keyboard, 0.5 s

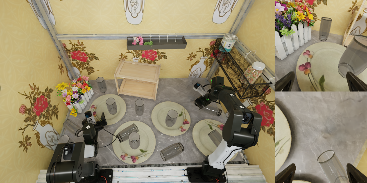R 423 766 551, -7 90 42, 82 -19 54, 91. L -278 783 447, -12 22 97, 98 -14 15, 91. Camera 887, -1 77 64, 100 1 0

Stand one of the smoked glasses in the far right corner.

R> d32 r16 w9 k14 q12 l8
